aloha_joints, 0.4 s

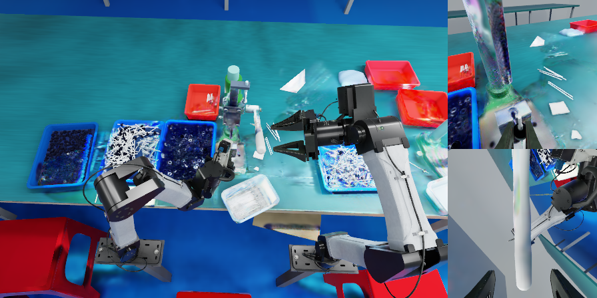R joints 12 71 88 -69 -69 69, 197 -107 368, 2 96 -28, -49 -23 -84, 56. L joints -55 103 35 53 -30 -7, 321 1 88, 89 -39 -23, -41 -91 -2, 13. Camera -165 14 904, 52 1 -85, 3 -100 1
[-0.954, 1.802, 0.606, 0.928, -0.524, -0.118, 0.14, 0.209, 1.235, 1.532, -1.198, -1.208, 1.203, 0.60]

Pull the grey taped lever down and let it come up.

[-0.927, 1.833, 0.623, 0.976, -0.494, -0.097, 0.00, 0.302, 1.199, 1.452, -0.989, -1.142, 1.378, 0.61]
